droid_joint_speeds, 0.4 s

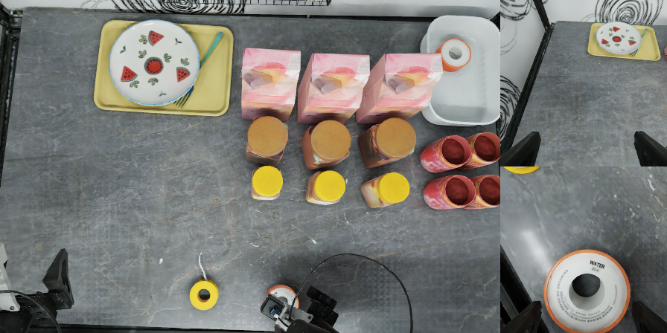R joints 64 64 22 -21 2 4, 111 -95 25, 22 38 -90, 86 -51 0, 88. L joints 5 38 51 -52 0 0, 220 326 248, 78 8 -62, 10 -99 0, 89. Camera 277 3 865, 15 -1 -99, 2 -100 1

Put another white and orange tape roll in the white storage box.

[-0.01, 0.07, -0.04, 0.11, 0.00, -0.01, 0.07, 0.00, 0.00, 0.00, 0.00, 0.00, 0.00, 0.00]
